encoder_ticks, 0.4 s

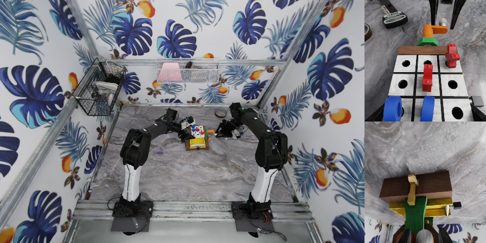R joints 8 114 96 -63 -31 107, 401 -163 122, 6 53 -84, -99 11 1, 31. L joints -22 120 86 -15 51 43, 417 -5 118, 7 -87 -48, -100 -9 0, 79. Camera -137 54 907, 63 0 -78, 1 -100 0
2139,3350,3142,1337,1696,3264,31,1799,3419,3022,1878,2630,2538,79

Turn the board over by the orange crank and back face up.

2139,3350,3142,1337,1696,3264,3,1799,3419,3022,1878,2630,2538,66
